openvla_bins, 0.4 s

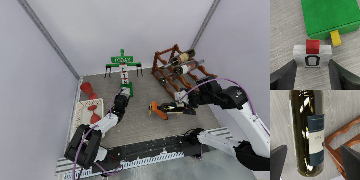R 281 81 613, -51 25 82, 2 -95 30, 87. L -110 71 829, -3 -49 87, 95 26 19, 49. Camera 824, -1 -54 -84

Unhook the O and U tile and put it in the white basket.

128 128 128 128 128 128 254 121 148 127 82 114 158 122
